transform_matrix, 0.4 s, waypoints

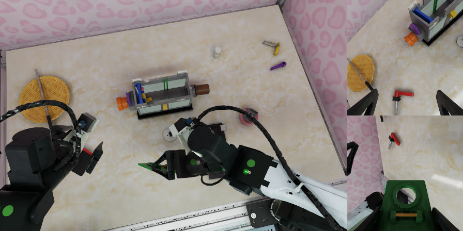R 193 19 156, 10 79 -61, -4 -61 -79, 69. L 305 201 194, 58 -27 -77, -65 -72 -24, 79. Camera 156 3 767, 27 -6 -96, -21 -98 0
right matrix: 0.995 -0.038 0.097 0.193 -0.100 -0.606 0.789 0.019 0.029 -0.794 -0.607 0.156; gripper: 0.069
left matrix: 0.488 -0.650 0.583 0.305 -0.639 -0.721 -0.269 0.201 0.595 -0.241 -0.767 0.194; gripper: 0.079

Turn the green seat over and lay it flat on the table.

right matrix: 0.902 0.350 0.251 0.197 0.018 -0.613 0.790 0.031 0.431 -0.708 -0.559 0.164; gripper: 0.058
left matrix: 0.490 -0.648 0.582 0.305 -0.639 -0.722 -0.266 0.202 0.593 -0.242 -0.768 0.194; gripper: 0.078
